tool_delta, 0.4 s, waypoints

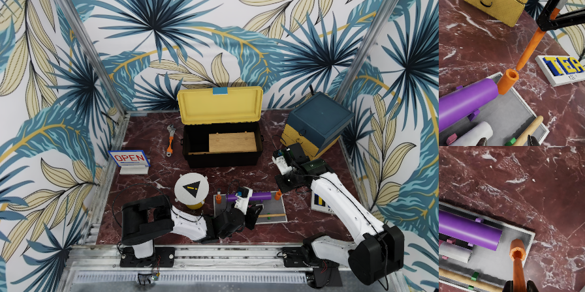R 224 827 384, -12 95 29, 92 0 39, 10. L 124 874 308, 74 36 56, 67 -46 -58, 28. Camera 974, -2 83 56, 100 2 0

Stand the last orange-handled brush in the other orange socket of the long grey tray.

R501500506500497500490 L500500500500500500501
